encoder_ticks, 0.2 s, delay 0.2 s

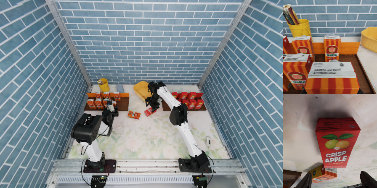R joints 28 154 154 -92 -19 83, 412 -28 66, -20 28 -94, -83 -55 1, 73. L joints -8 103 22 69 -7 -2, 413 271 105, 98 -1 -20, -1 -100 0, 47. Camera -116 51 890, 64 -1 -77, 0 -100 1
2371,3806,3795,1006,1833,2995,73,1962,3224,2302,2832,1973,2029,47

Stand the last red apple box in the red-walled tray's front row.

2376,3790,3760,1060,1832,3006,74,1962,3245,2315,2849,1967,2029,43
